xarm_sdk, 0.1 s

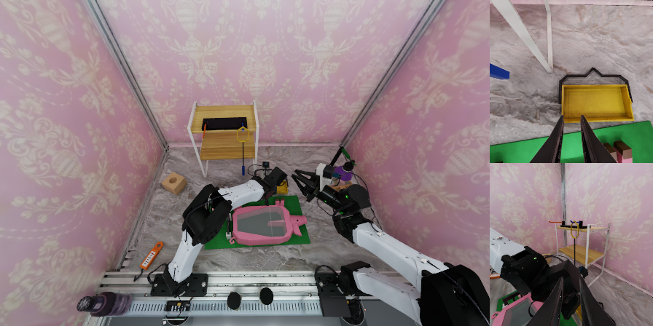R 308 -125 291, 61 78 12, 79 -62 -1, 25. L 404 -35 68, 63 -8 -78, -7 -100 4, 25. Camera -51 64 797, 63 0 -77, 0 -100 0
right.set_servo_cartesian([307.6, -125.3, 290.6, -5.9, -83.1, -122.3])
right.set_gripper_position(223)
left.set_servo_cartesian([404.3, -35.2, 67.9, 176.9, -39.1, -2.0])
left.set_gripper_position(222)

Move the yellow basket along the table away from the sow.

right.set_servo_cartesian([307.6, -125.3, 290.8, -5.2, -83.0, -122.9])
right.set_gripper_position(227)
left.set_servo_cartesian([397.9, -25.6, 58.4, 179.7, -36.6, -3.7])
left.set_gripper_position(213)
